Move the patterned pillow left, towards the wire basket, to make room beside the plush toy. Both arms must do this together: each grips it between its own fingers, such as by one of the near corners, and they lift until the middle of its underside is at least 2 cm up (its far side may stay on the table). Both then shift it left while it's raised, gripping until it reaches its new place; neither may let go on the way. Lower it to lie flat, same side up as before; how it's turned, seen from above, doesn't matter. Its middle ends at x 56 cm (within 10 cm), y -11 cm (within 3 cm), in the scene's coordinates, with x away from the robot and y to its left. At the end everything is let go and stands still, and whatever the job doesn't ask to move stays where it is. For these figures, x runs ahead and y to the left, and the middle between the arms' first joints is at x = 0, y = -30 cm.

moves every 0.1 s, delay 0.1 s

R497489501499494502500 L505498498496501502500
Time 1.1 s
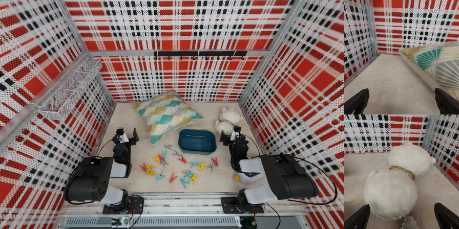C550 R596679361518526595598495483091 L429667356478505598597494522091

R494478501498489505500 L510495495493501504500
R485462507496478509500 L521491489486503507500
R474453513493470511500 L529491485480504510500
R461466519487463512500 L534500481473504513500
R451485519481458512500 L535514477468504515500
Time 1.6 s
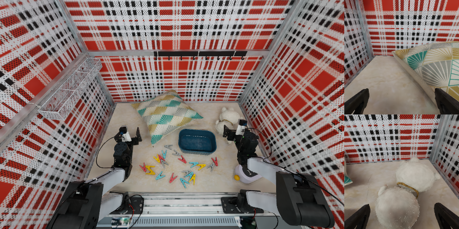C550 R594660366496524597600503503091 L440656353486509599599500514091

R444506519477457511500 L534530473463503518500
R442515520476457510500 L532535470463503519500
R441521522477458508500 L529534469465504520500
R441521523479459507500 L527530469469504519500
R442526522481460505500 L523531472471505518500
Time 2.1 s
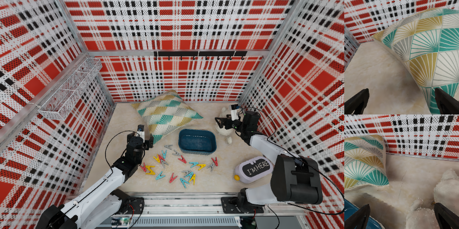C550 R576661381450543575587520546091 L460662344495543590598521496091

R441530520481460504500 L521534476472506517500
R446535515481461502500 L515536481474506516500
R451538511482463501500 L512535486477507514500
R462533500484470500500 L507528491482506510500
R472528490486476500500 L506521494486506506500
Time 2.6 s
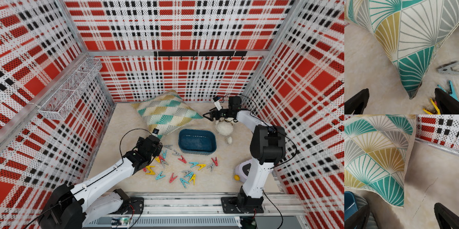C550 R557674396424555536559532574091 L469677338493569572591535476091

R483516482489484501500 L504509496492505503500
R489507483493490502500 L503501498496504502500
R492503485495494503500 L502497499498502501500
R493501490497496503500 L501496500
R493500492497496503500 L501496501
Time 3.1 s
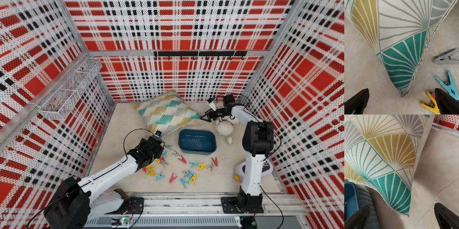C550 R555677394423557527553535577091 L470679337494573569589535471091

R493500492497496503500 L501496501
R493500493497496503500 L501496501
R493499494498497503500 L501496501
R493499495498497503500 L501496501
R493499495499497503500 L501496501
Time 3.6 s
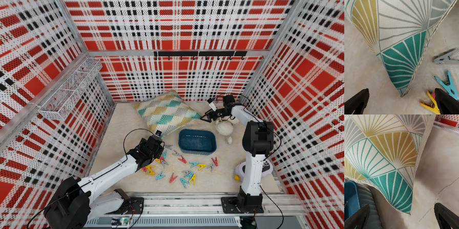C550 R555677393423558526553536577091 L470679337494573568589535471091

R493499495499497503500 L501497501
R493499495498497503500
R493499495498497503500
R493499495499497503500
R493499495499497503500
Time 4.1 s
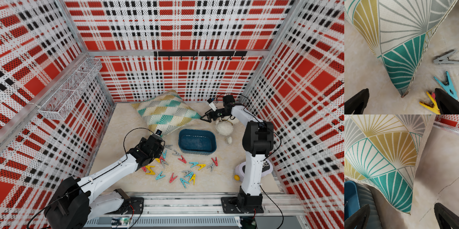C550 R555677393423558526553536577091 L470678337494573568589535471091

R493499495498497503500
R493499495498497503500
R489506495499497503500 L501506508
R484512496498497503500 L502513515
R479520496498497503500 L502518525
R475526497498497503500 L503517531
R477528498497498503500 L504510532504500497500
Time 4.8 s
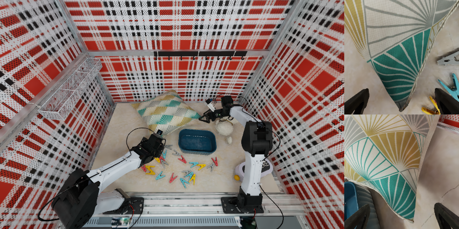C550 R550681392421557525550535579091 L469687342491576564588536469091

R480527500497499503500 L505504531505500497500
R486520500497500502500 L506498525506501496500
R489514500 L505497520505501497500
R493510499498500502460 L503497512504501498460
R495509498497500501460 L502496509503500498460
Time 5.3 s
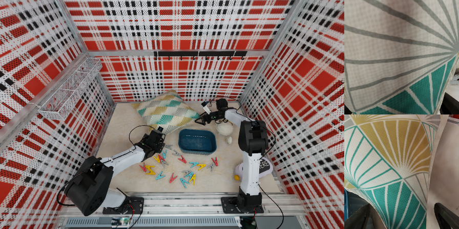C550 R546685393421556525550536579071 L470688349493575566588536470072

R497509497497499501460 L501496506503500498460
R497506496497499501460 L502495504503500498460
R498503496496499501460 L503495501503500498460
R501501495496499501460 L502494499503500498460
R500500495496499501460 L502494500502500498460
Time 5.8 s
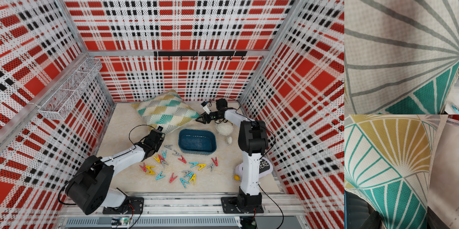C550 R546685393421556525550536579051 L470688349492574566588536470048

R499501495496499501490 L501494500502500498490
R498501495496499501490 L501494500503500498490
R498501495496499501490 L501494500503500498490
R498501495496499501490 L501494500502500498490
R498501495496499501490 L501494500503500498490
R498501495496499501490 L501494500503500498490
R499501495496499501490 L501494500503500498490
R498501496497499502490 L501494500503500498490
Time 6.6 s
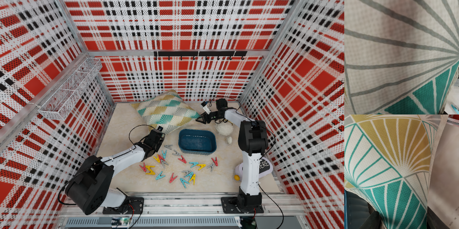C550 R546685393421556525550535579051 L470688349492574566588536470047

R499501497497500502490 L501494500503500498490
R498500497498500502490 L501494500503500498490
R498500497498500502490 L500494500503500498490
R498501496497500502490 L501494500503500498490
R498501496497500502490 L501494500503499498490
R499492498498500501490 L500489500501500499490
R500484500500500500490 L499484500500500500490
R499468498497500498490 L499469497497500498490
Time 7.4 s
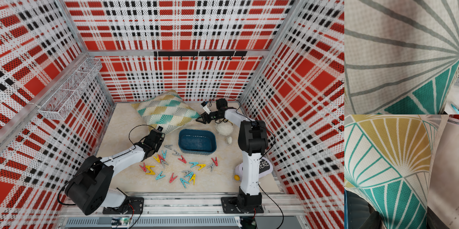C550 R546684393421557524549536579050 L470687349492575566588536470047

R497455495494500497490 L498456494494500497490
R496446488490501494490 L497447486490501494490
R493443482487501492490 L494445479487500492490
R492455477486500492490 L494457474486500492490
R493469476486500492490 L495469472486500492490
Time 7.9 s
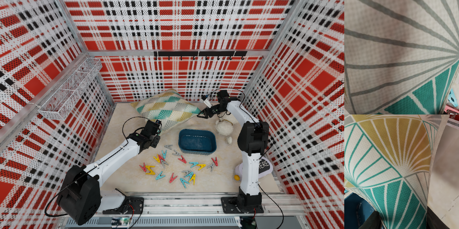C550 R546665390426565517553541574050 L469670345499583556591524465047

R495494484490500496490 L497491480491500496490
R496510493495500499490 L498505489496500499490
R496509499 L498505497
R496504503 L497502502503500502490
R497500503 L498500501
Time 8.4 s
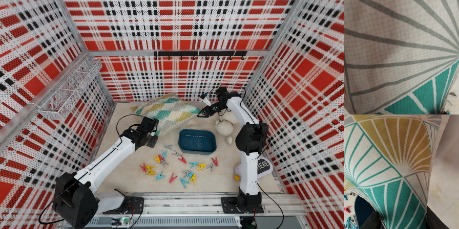C550 R545665385428569510554545571050 L469669341502587549592518464047

R498499503 L498499502
R498498503 L498499502
R498498503 L498499502
R498498503 L498499502
R498498503 L498499502
R498498502 L498499502
R498497502 L499499502
R499496502 L499498502
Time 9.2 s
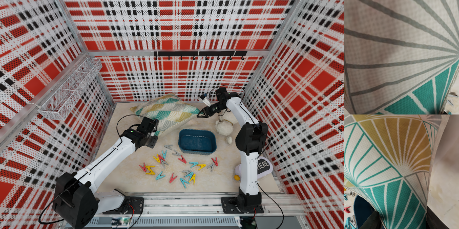C550 R545666386428568510553546571050 L468669341501587549591519464047

R500495502 L500498501
R500495502 L500498501
R489495501 L489498501
R478495501 L477498501
R465495501 L466497501
R459495500 L460497500
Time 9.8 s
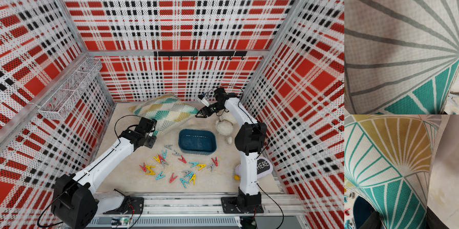C550 R539666386427568511553545572050 L463669341501587550591519464047

R458495500 L459498500
R458496501 L459498500
R466501502502502500490 L467503500502500500490
R472507503503502501490 L474507501503500501490
R485524504507501503490 L487524502508500504490
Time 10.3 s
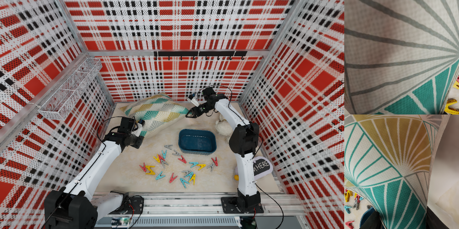C550 R523668385427567512552545573050 L447670341500586551591521464047

R496536504511502505490 L496537503512500505490
R505541503514502506490 L504544503514500506490
R509540506516502507490 L509544505515499507490
R508533508514502507490 L509537506513499505490
R506526507512502505490 L507530506511499503490
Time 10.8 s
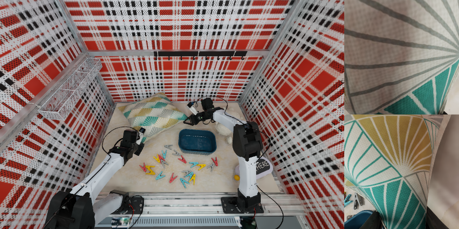C550 R524683384421558520548538579049 L447685340492577563588535468047

R503508507506503502490 L504513506506499500490
R502497505 L503499505502499498490
R502495504 L503497503
R503495504 L503497503
R503495505 L503497503
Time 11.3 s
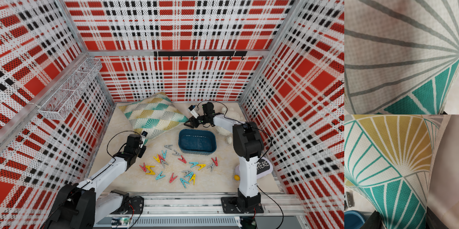C550 R524686385420556523548535580049 L447688341491574566587538469047

R503495505 L503497503
R503495505 L503497503
R503495505 L503498503
R503495505 L503498503
R502495505 L503498503
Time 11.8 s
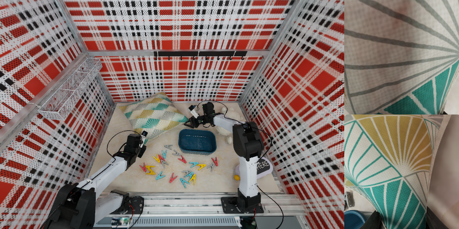C550 R524686385420556523548536580049 L447688341491575566587538469047

R502495505 L503498503
R502495505 L502498503
R502495505 L502498503
R502495505 L503498503
R502495504 L502498503
R501494502500502499540 L501497501501499498540
R499494499500502500540 L499497499501499498540
R500493498500501500535 L499496499501499498538
R499491496 L499496497501500499507
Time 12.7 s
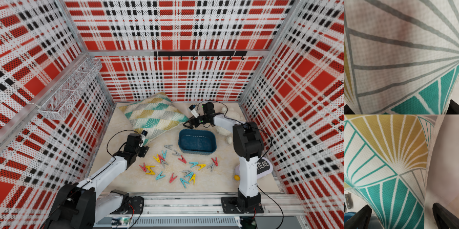C550 R525685386422557525552538577089 L448687341492575566588536470089

R502487494503497500500 L499491494
R505485493503496500500 L499486491
R515476490503496500500 L499476482
R523470486502495500500 L499469475
R533463484503495500500 L499464466497501503500
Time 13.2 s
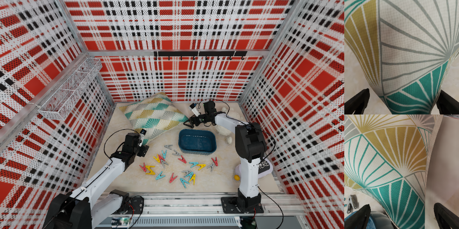C550 R530678385423557527554537575090 L449676339495571570589534471090

R536461482503494500500 L498464461495500503500
R531467480502493501500 L495475461493499504500
R524474480502492501500 L492486463492498505500
R513491482501491501500 L490506470492498506500
R506503485501491502500 L490518478492498506500
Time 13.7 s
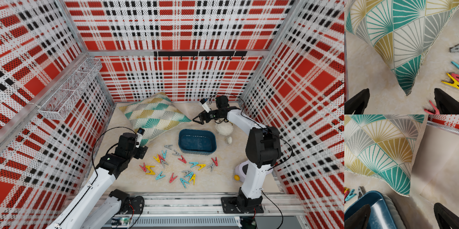C550 R542668382424558529556536575090 L451663329498571570589533470090

R500505488502491502500 L490519486494498506500
R498504489502492502500 L490518490495498506500
R498504490502493502500 L491516491496499506500
R498505490501493502500 L492514492497499505500
R498504490501493502500 L492513492497499505500
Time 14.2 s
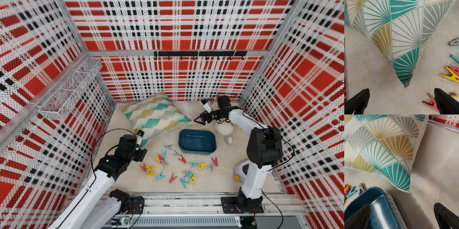C550 R542668381424558528555536576090 L451665328496573568589533470090

R498504490502493502500 L493512493497499505500
R498504490502493502500 L493512493497499505500
R498504490502493502500 L493512493497499505500
R498503491502493502500 L492512493497499505500
R498502491502493502500 L492512493497499505500
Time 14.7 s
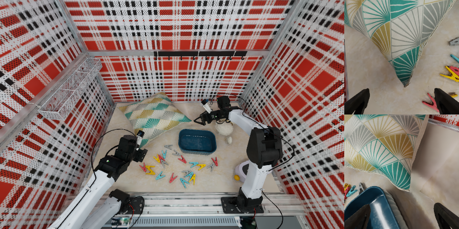C550 R542669381423558527554536576090 L451665328496573568590533470090

R499502493502494502500 L492512493497499505500
R499502494501495502500 L492512493497499505500
R500502494501496501500 L492512493497500505500
R499502494501496501500 L493512493497500505500
R499503494501496501500 L494510494497500504500
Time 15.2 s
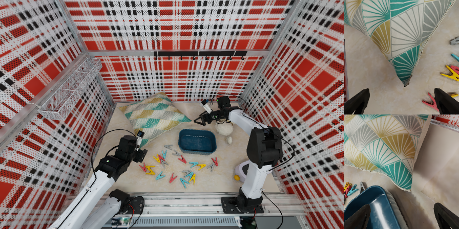C550 R542668381422557526553536577090 L450666327495573568589533470090

R499503494501496501500 L495508496498500504500
R499502494501496501500 L494507496498500504500
R499502494501496501500 L495507496498500504500
R499502494501496501500 L495507496498500504500
R499502494501496501500 L495507496498500504500
R499502494501496501500 L495507496498500504500
R500501495501496501500 L495507496498500504500
R500500497501497501500 L496507496498500503500
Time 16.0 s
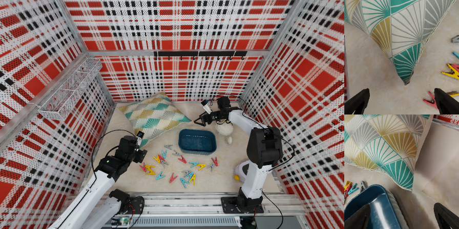C550 R542669379422557525551536578090 L450666327494574567589534471090

R500500498 L497507497498501503500
L497506497498501503500
L497506497499501503500
L497506497499501503500
L497506497
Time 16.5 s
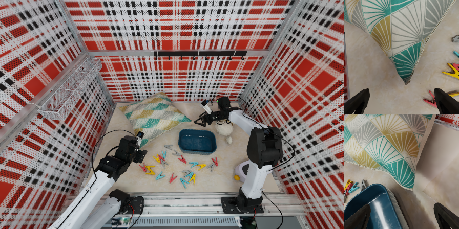C550 R542669379421556524550536579090 L449667326494574567589534471090

L497505497
L498504498
L498503498
L499502499
L498502499
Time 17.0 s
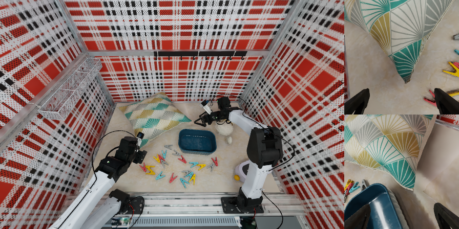C550 R542669379421556524549536579090 L449667326493574567589535471090

L499502499
L499503499
L498502499
L498502499
L499502499
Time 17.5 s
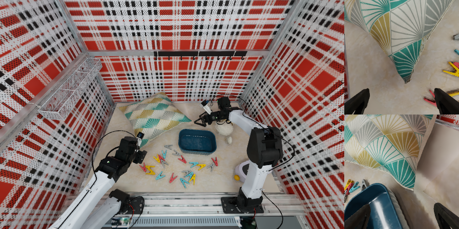C550 R542669379421556524549536579090 L449667326493574567589535471090

L499502499
L498502499
L499502499
L498503499
L498502499
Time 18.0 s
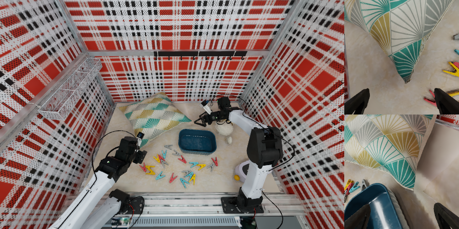C550 R542669379421556524549536579090 L449667326493574567589535471090

L499502499
L499502499
L499502499
L499502499
L498502499
L499502499
L498502499
done
